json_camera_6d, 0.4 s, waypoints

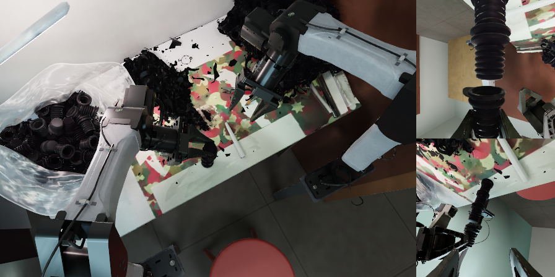R 85 -64 665, -45 73 52, 89 41 21, 58. L 1 22 649, 91 18 38, 7 -95 29, 28. Camera 798, 0 -29 -96
{"right": {"position": [0.085, -0.064, 0.665], "rotation": [0.060, -0.554, 0.830, 0.890, 0.406, 0.207], "gripper": 0.058}, "left": {"position": [0.001, 0.022, 0.649], "rotation": [-0.413, 0.241, 0.878, 0.067, -0.954, 0.294], "gripper": 0.028}}

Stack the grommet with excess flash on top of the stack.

{"right": {"position": [0.085, -0.064, 0.666], "rotation": [0.061, -0.554, 0.830, 0.889, 0.408, 0.207], "gripper": 0.058}, "left": {"position": [-0.001, 0.021, 0.652], "rotation": [-0.410, 0.241, 0.880, 0.060, -0.955, 0.290], "gripper": 0.024}}
